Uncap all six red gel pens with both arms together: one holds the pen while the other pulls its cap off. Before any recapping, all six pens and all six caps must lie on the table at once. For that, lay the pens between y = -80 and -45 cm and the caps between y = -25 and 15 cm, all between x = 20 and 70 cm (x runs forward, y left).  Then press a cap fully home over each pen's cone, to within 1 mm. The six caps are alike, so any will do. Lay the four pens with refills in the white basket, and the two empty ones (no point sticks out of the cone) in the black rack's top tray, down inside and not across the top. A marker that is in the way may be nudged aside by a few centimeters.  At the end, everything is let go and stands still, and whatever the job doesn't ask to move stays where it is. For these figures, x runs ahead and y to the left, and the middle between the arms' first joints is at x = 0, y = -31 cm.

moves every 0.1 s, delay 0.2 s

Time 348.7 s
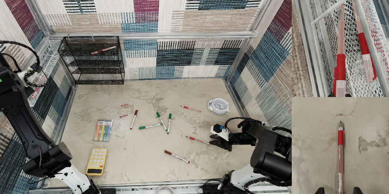C551 R584701344430567526535500594032 L370615360448569550567569474013

L498502514
L499502514502499501490
L499501509
L500501506
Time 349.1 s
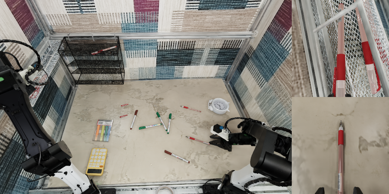C551 R584701344430567526535499594032 L369615363448568551567570475013

L499500503
L499500503
L500500502
L500500502
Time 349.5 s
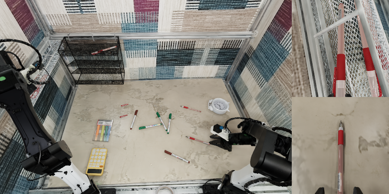C551 R584701344430567526535499594032 L369615364447568551567570476013

L499500502
L499500502
hold
hold
hold
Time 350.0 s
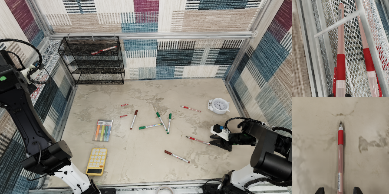C551 R584701344430567526535499594032 L369615364447568551567570476013

hold
hold
hold
hold
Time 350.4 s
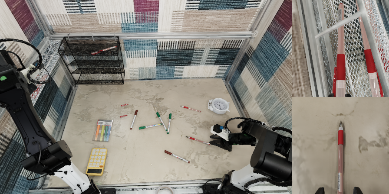C551 R584701344430567526535499594032 L369615365447568551567570477013

L501498500500500500514
L501497500500500500511
L501497499500500500510
L501497497
L502498496
L502498496
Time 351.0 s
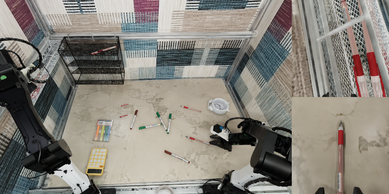C551 R584701344430567526535499594032 L369615365447567551567571477024

L502499496
L502499496
L502498497
L501498497
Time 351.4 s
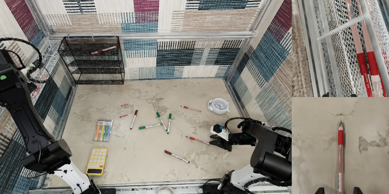C551 R584701344430567526535499594032 L369615365447568551567570476024

L501498498
hold
hold
hold
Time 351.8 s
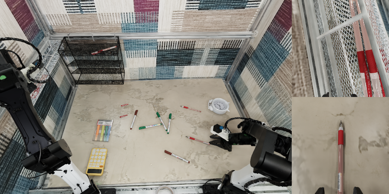C551 R584701344430567526535499594032 L369615365447568551567570476024

hold
L501493497503500500500
L503487495507499500500
L512476489513499501500
L522466485519501501500
L535467486518506501500
L542472493516511501500
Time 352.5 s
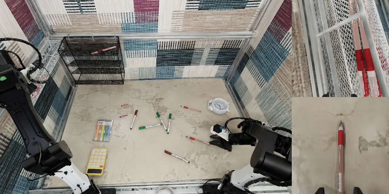C551 R584701344430567526535499594032 L372614362447566553568570480024

L545484500511514499500
L535495506507513498500
L535501507505513497500
L538503506504514497500
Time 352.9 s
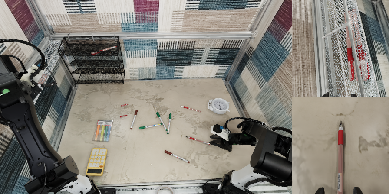C551 R584701344430567526535499594032 L385607358453559565566573482024

L547503504505516497500
L538497502506513498500
L534504504504513496500
L531513509502514494500
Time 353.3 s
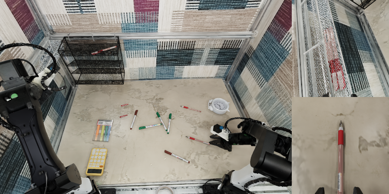C551 R584701344430567526535499594032 L396611358464561570566570474024

L535526513500516492500
L527519511501513494500
L524518511501512494500
L522518513502512494500
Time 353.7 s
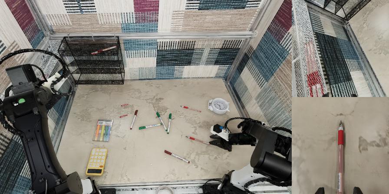C551 R584701344430567526535499594032 L405619360477566572568564464024

L526528515500514492500
L522523513500512493500
L521523514500513493500
L522523515500514493500
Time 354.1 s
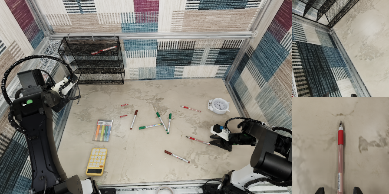C551 R584701344430567526535499594032 L410628363488570571569557455024

L525532517499516491500
L522526515499514493500
L522528516499514493500
L523530517499515492500
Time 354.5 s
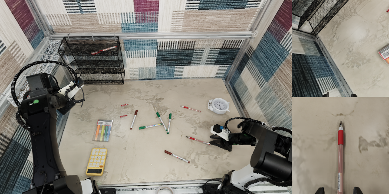C551 R584701344430567526535499594032 L415637366500573568569549447024

L525537518498516491500
L521530515498514493500
L522529515498514493500
L523529515499515492500
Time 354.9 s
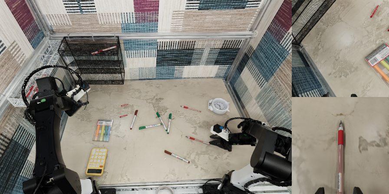C551 R584701344430567526535499594032 L420648370513576564567541438024

L526536516498517490500
L522531512498514492500
L523531512498515491500
L525530512499515491500
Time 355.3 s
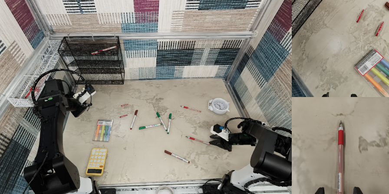C551 R584701344430567526535499594032 L425658374525578558563532429024

L528536514498517489500
L524531510498514491500
L524531510498514490500
L525530510499515490500
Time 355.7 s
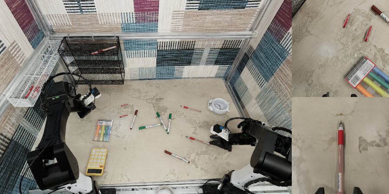C551 R584701344430567526535499594032 L430669377537578551558523422024

L528536512498517489500
L524532507497514490500
L524532506497514490500
L525530507498515489500
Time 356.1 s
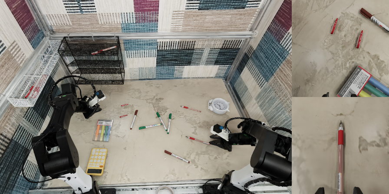C551 R584701344430567526535499594032 L435680381548577542551516415024

L527534509497516488500
L524528508498514489500
L522519508500512490500
L520511507502511491500
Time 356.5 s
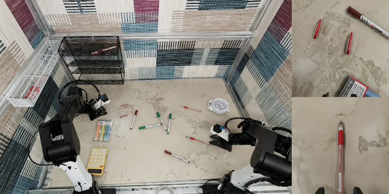C551 R584701344430567526535499594032 L440692384558576531542505410024

L519510507502510491500
L517512505501509491500
L515511503500508492500
L514507502500508492500
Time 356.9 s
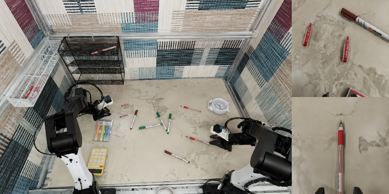C551 R584701344430567526535499594032 L444697386563573527537503407024

L513505502500507493500
L514504500500507493500
L514505498499506493500
L514506498499506493500
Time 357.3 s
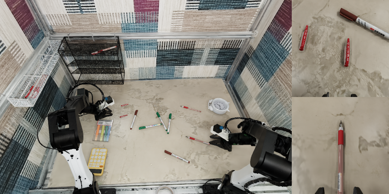C551 R584701344430567526535499594032 L445700388565571525533502406024

L512505497499506493500
L510502497499505494500
L509499496499504494500
L509498495499504494500
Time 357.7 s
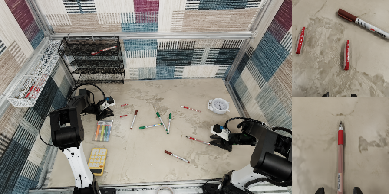C551 R584701344430567526535499594032 L446702389567571523531501405024

L509498495499503494500
L509499494499503494500
L508500495498503495500
L506501496499502497500
